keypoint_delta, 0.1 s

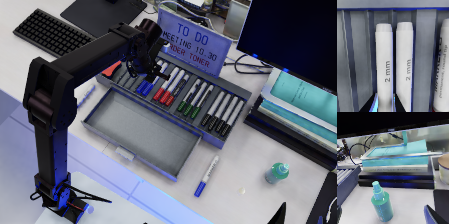R 305 702 79, 30 8 95, 94 17 -31, 88. L -63 791 510, 14 97 20, 85 -1 -52, 16. Camera 867, 0 90 43, 100 0 0

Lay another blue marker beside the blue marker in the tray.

R500500500500500500500500500 L500502503511500498488499511
